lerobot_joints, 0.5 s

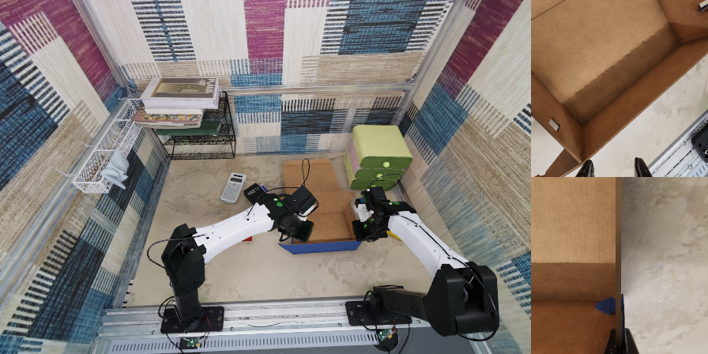R joints 3 73 49 -56 0 1, 233 -295 90, 16 1 -99, 3 -100 -1, 5. L joints -57 104 91 -53 8 -27, 217 -74 157, 9 -41 -91, -54 -78 31, 28. Camera -109 46 883, 63 0 -78, -3 -100 -3
{"right_j1.pos": 3.0, "right_j2.pos": 72.7, "right_j3.pos": 49.4, "right_j4.pos": -56.4, "right_j5.pos": -0.4, "right_j6.pos": 1.2, "right_grip.pos": 5, "left_j1.pos": -57.2, "left_j2.pos": 104.4, "left_j3.pos": 91.1, "left_j4.pos": -52.5, "left_j5.pos": 7.7, "left_j6.pos": -27.0, "left_grip.pos": 30}

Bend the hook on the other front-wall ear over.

{"right_j1.pos": 3.0, "right_j2.pos": 72.7, "right_j3.pos": 49.4, "right_j4.pos": -56.4, "right_j5.pos": -0.4, "right_j6.pos": 1.2, "right_grip.pos": 0, "left_j1.pos": -58.1, "left_j2.pos": 110.3, "left_j3.pos": 98.1, "left_j4.pos": -67.9, "left_j5.pos": -1.4, "left_j6.pos": -63.1, "left_grip.pos": 30}
